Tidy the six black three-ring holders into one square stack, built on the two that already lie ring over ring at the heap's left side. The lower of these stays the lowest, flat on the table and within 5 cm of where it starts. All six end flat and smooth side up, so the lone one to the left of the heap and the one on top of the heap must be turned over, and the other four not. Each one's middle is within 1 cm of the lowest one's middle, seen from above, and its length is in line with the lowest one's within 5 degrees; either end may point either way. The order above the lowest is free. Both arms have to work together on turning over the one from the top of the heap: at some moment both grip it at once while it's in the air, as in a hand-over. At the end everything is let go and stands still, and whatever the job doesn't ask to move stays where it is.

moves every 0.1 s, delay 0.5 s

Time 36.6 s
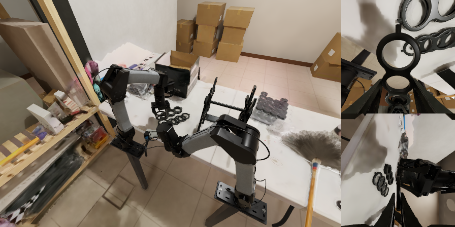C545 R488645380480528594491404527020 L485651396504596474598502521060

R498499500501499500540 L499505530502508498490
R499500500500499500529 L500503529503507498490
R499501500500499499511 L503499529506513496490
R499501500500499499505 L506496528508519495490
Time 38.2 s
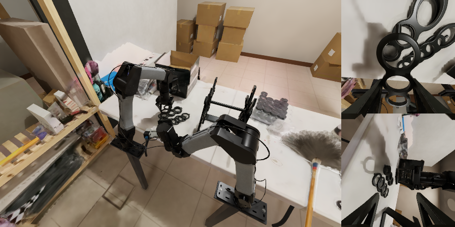C545 R488644380479528594492404527077 L492655416501599483594493466060

L512496523509527496490
L512497521509527496490
L511497519509527496490
L511498518509527496490
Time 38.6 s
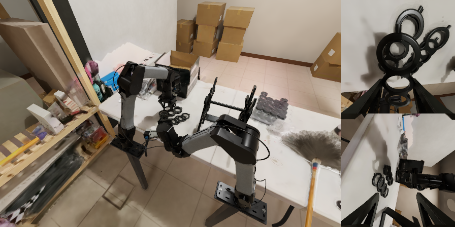C545 R488644380479528594492404527077 L496656422502599488584492446060

L508503512506520499490
L505507507504513501490
L502510504503507503490
L502509501502504503490
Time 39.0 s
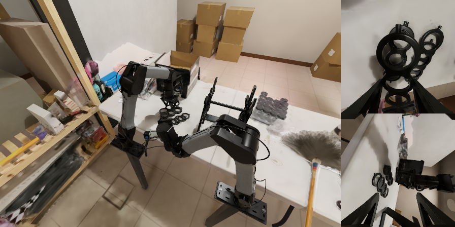C545 R488644380479528594492404527077 L499657427504600494567493426060

L500509498501503504490
L499510497500502504490
L498511497500502505490
L498511497500501505490
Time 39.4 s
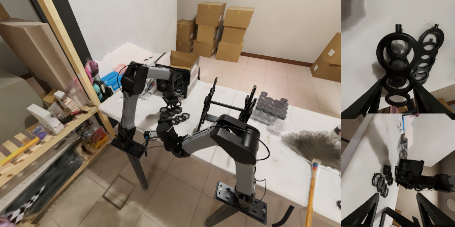C545 R488644380479528594492404527077 L501660430505600497553495416060

L499511497501501504490
L499507497501501503490
L498504498
L498503499
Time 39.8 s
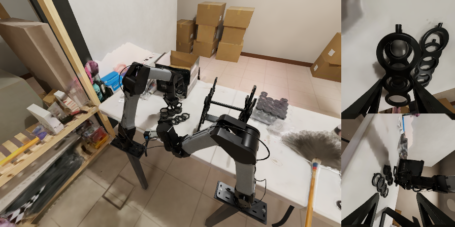C545 R488644380479528594492404527077 L501662430502600498551497414060

L498503499
L498503499
L499503499
L499502499
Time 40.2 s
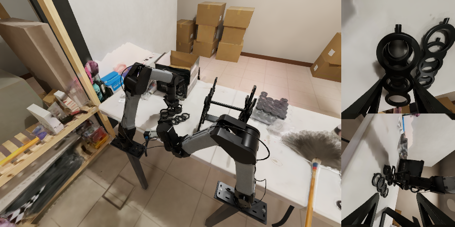C545 R488644380479528594492404527077 L501664430500600498550499414060

L499502499
hold
L499501499
hold
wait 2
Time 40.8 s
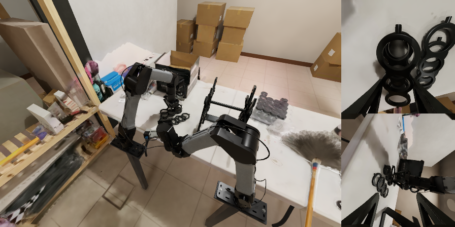C545 R488644380479528594492404527077 L501665430499600499550499413060

L500501499
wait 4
L500507498500499500490
L500512497
L499513497
L499510498
L500506500
L500503500
L500501500500499500521
L500500500500499500521
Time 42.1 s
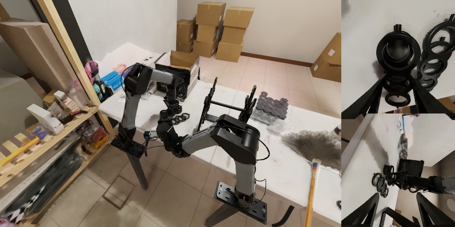C545 R488644380479528594492404527077 L501667429499600499550500413060

L500500500500499500513
hold
hold
hold
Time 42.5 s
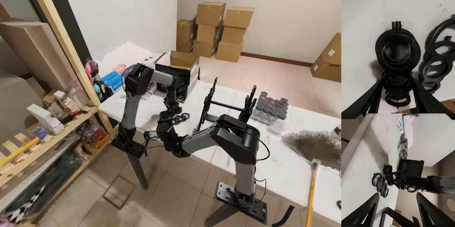C545 R488644380479528594492404527077 L501669429499600499550500414063

L503483503
L506466506
L519461500501497496492
L532466494504494491492
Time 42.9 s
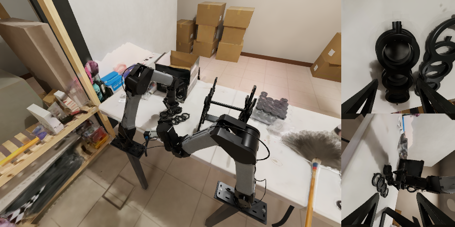C545 R488644380479528594492404527077 L501669429499600499551500414079

L530475485502493492500
L530479479501492491500
L530481479502492490500
L529483479502492490500
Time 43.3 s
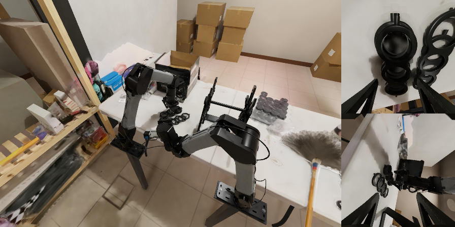C545 R488644380479528594492404527077 L500665428496600496551499414077

L521484482501493492500
L510493488500495496500
L505498494501496498500
L502501496501498499500
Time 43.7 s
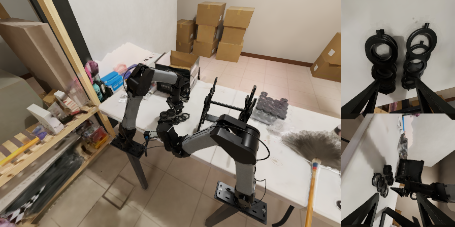C545 R488644380479528594492404527077 L508663422498600496555498416072

L501501497501499500500
L500502498
L500504498502500501500
L499505498
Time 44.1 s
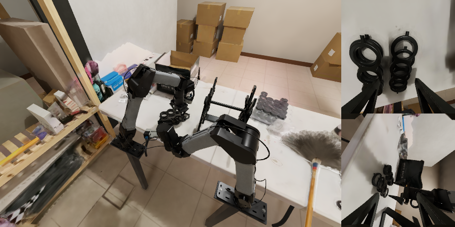C545 R488644380479528594492404527077 L514663416502600497559497419072

L499506498502500503500
L498506499
L499504500
L499502501
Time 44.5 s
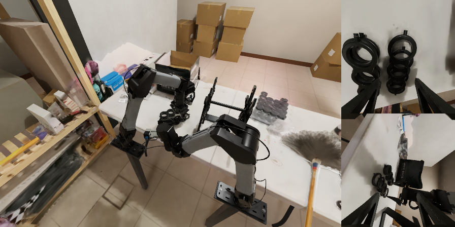C545 R488644380479528594492404527077 L514665415501600497560497420072

hold
hold
L500507501
L501514500
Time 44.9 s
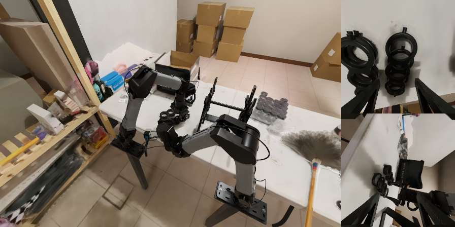C545 R488644380479528594492404527077 L514666414499600499559499420072

L499515499
L498511498
L499507499
L500505500
L499504500
